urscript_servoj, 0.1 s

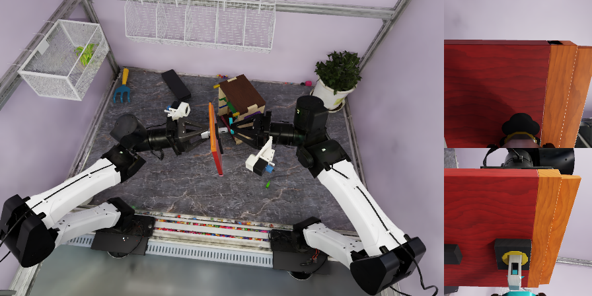R joints 28 60 60 -16 -58 -106, 200 -45 365, 9 99 -15, -2 15 99, 21. L joints -32 54 34 31 47 -98, 192 39 350, 18 -97 14, -2 14 99, 28. Camera -160 -30 888, 50 3 -87, 10 -100 2
servoj([0.4815, 1.0504, 1.0452, -0.2809, -1.0049, -1.8483]) # right
rq_move(194) # right
servoj([-0.5555, 0.9427, 0.6017, 0.5333, 0.8166, -1.7098]) # left
rq_move(176) # left

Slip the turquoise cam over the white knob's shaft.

servoj([0.4951, 1.0499, 1.0197, -0.2398, -0.9761, -1.8226]) # right
rq_move(255) # right
rq_move(255) # left
